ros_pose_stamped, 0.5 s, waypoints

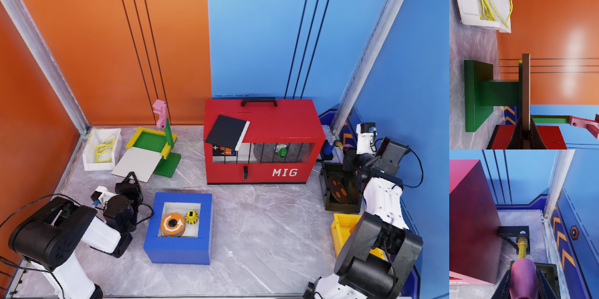R 423 -471 227, 89 0 -46, 0 -100 0, 27. L 386 249 138, 99 14 -4, 4 -2 100, 6. Camera -127 -58 873, 65 -1 -76, -1 -100 0
right_pose: {position: {x: 0.4231, y: -0.4707, z: 0.2270}, orientation: {x: -0.853, y: 0.000, z: -0.522, w: 0.001}}
right_gripper: {position: 0.0268}
left_pose: {position: {x: 0.3861, y: 0.2491, z: 0.1382}, orientation: {x: 0.479, y: 0.538, z: 0.529, w: 0.449}}
left_gripper: {position: 0.0058}

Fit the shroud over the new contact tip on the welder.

right_pose: {position: {x: 0.4391, y: -0.4694, z: 0.2152}, orientation: {x: -0.854, y: -0.002, z: -0.520, w: 0.005}}
right_gripper: {position: 0.0156}
left_pose: {position: {x: 0.4247, y: 0.2381, z: 0.1363}, orientation: {x: 0.473, y: 0.537, z: 0.531, w: 0.454}}
left_gripper: {position: 0.0000}
